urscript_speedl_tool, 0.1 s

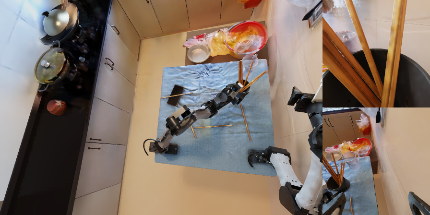R 374 671 216, 22 52 83, 97 0 -26, 93. L 207 941 356, 83 16 54, 54 1 -84, 77. Camera 1060, -28 92 28, 96 29 0

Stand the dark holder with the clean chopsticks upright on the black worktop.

speedl(in_tool([0.000, 0.000, 0.000, 0.00, 0.00, 0.00]), a=5) # right
rq_move(0) # right
speedl(in_tool([-0.006, -0.025, 0.006, 0.05, -0.03, -0.01]), a=5) # left
rq_move(158) # left
